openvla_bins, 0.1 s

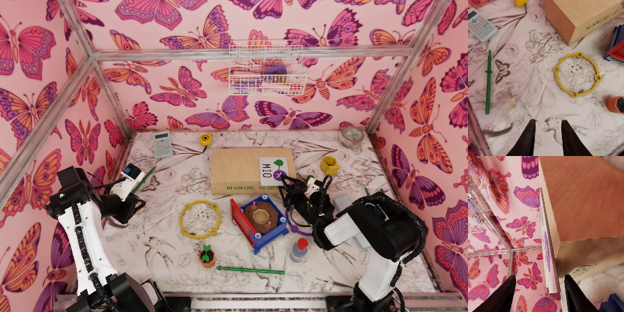R 174 95 914, -49 -59 65, 1 74 68, 54. L -282 134 752, 36 7 93, 84 41 -36, 28. Camera 880, -1 -64 -77

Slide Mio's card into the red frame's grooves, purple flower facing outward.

128 128 128 128 128 128 136 128 128 128 128 128 128 76
